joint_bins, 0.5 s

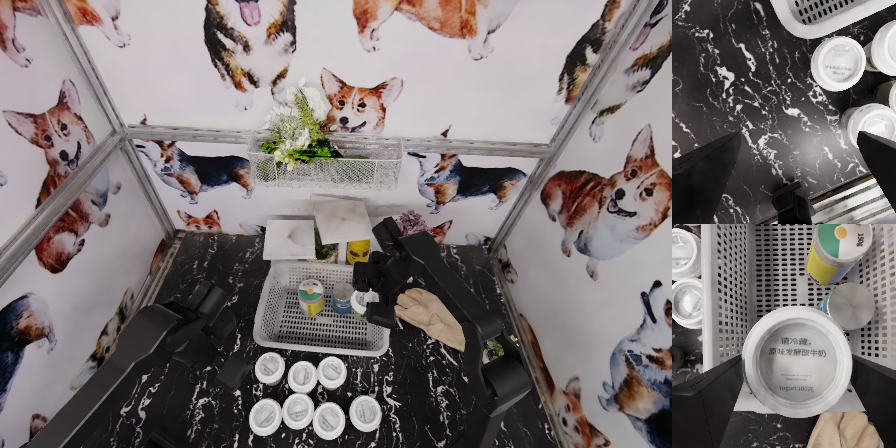R joints 24 104 98 -73 -19 -59, 323 -103 186, 3 36 -93, 100 -9 0, 69. L joints -25 62 64 -81 0 2, 166 224 191, 18 -9 -98, -47 -88 0, 82. Camera -91 -11 893, 69 -1 -72, 1 -100 3

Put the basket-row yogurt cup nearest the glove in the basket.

128 134 55 206 128 128 190 128 128 128 128 128 128 246
